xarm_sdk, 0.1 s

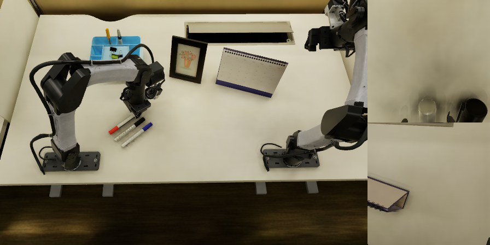R 277 -444 299, 46 -1 -89, 2 -100 2, 92. L 186 179 23, -15 17 -97, -77 -64 1, 30. Camera -303 12 972, 42 -2 -91, -2 -100 1
right.set_servo_cartesian([276.8, -444.2, 298.6, 178.9, -27.2, 1.6])
right.set_gripper_position(850)
left.set_servo_cartesian([185.7, 179.4, 23.2, 179.7, 13.1, -50.3])
left.set_gripper_position(274)

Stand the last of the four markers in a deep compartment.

right.set_servo_cartesian([276.8, -444.1, 298.6, 178.8, -27.3, 1.8])
left.set_servo_cartesian([181.0, 179.0, 14.5, 179.2, 13.8, -50.4])
left.set_gripper_position(277)
